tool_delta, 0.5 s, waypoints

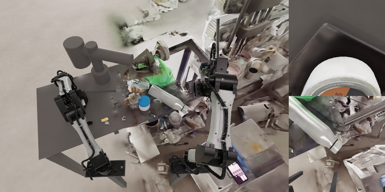R 253 638 459, -3 87 49, 100 1 4, 94. L -457 923 575, 1 100 -3, 88 0 47, 88. Camera 950, -2 83 56, 100 2 0

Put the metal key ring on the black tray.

L504502497500503501501
